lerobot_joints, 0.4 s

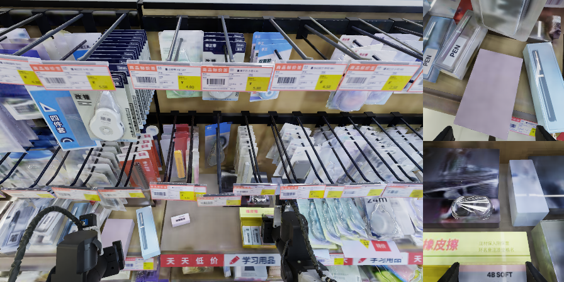R joints 1 57 6 18 3 2, 279 -234 49, 84 -3 -55, -4 -100 0, 58. L joints -3 19 26 -53 -10 -11, 174 253 117, 69 15 -71, 21 -98 1, 73. Camera -63 -7 737, 71 -4 -70, -4 -100 2
{"right_j1.pos": 0.8, "right_j2.pos": 57.0, "right_j3.pos": 5.9, "right_j4.pos": 17.9, "right_j5.pos": 2.9, "right_j6.pos": 1.6, "right_grip.pos": 62, "left_j1.pos": -2.9, "left_j2.pos": 19.1, "left_j3.pos": 26.4, "left_j4.pos": -53.4, "left_j5.pos": -10.3, "left_j6.pos": -10.9, "left_grip.pos": 78}

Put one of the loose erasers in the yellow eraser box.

{"right_j1.pos": 1.3, "right_j2.pos": 56.1, "right_j3.pos": 4.3, "right_j4.pos": 15.3, "right_j5.pos": 3.2, "right_j6.pos": 2.0, "right_grip.pos": 57, "left_j1.pos": -2.9, "left_j2.pos": 19.1, "left_j3.pos": 26.4, "left_j4.pos": -53.4, "left_j5.pos": -10.3, "left_j6.pos": -10.9, "left_grip.pos": 79}
